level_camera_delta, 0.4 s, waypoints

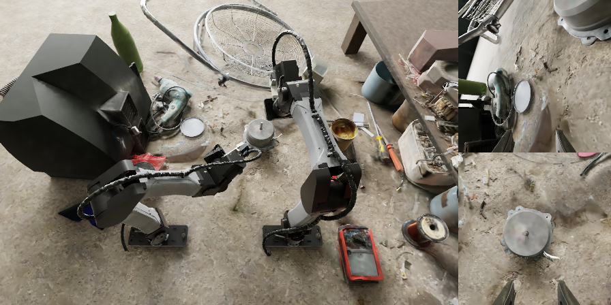R 146 670 548, -8 88 46, 99 1 16, 40. L -42 786 471, -1 44 90, 50 78 -38, 39. Camera 920, -1 86 51, 100 1 0

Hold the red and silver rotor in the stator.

R481574522501494500500 L584534515537534535499
